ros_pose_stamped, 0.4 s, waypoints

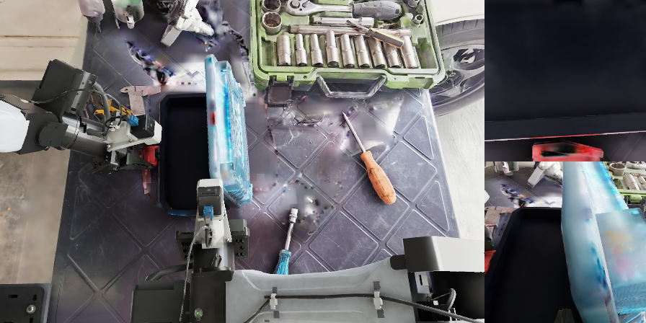R 156 11 110, 93 1 -36, 3 -100 4, 0. L 264 135 23, -2 -72 -69, -100 1 3, 39. Camera -2 0 704, 35 -6 -94, -2 -100 5
right_pose: {position: {x: 0.1563, y: 0.0111, z: 0.1105}, orientation: {x: 0.825, y: 0.024, z: 0.565, w: 0.008}}
right_gripper: {position: 0.0000}
left_pose: {position: {x: 0.2636, y: 0.1352, z: 0.0232}, orientation: {x: 0.652, y: -0.648, z: 0.269, w: 0.288}}
left_gripper: {position: 0.0392}

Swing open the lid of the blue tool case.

right_pose: {position: {x: 0.1619, y: -0.0430, z: 0.1287}, orientation: {x: 0.812, y: 0.014, z: 0.584, w: 0.004}}
left_pose: {position: {x: 0.2654, y: 0.1362, z: 0.0219}, orientation: {x: 0.650, y: -0.654, z: 0.268, w: 0.279}}
left_gripper: {position: 0.0000}
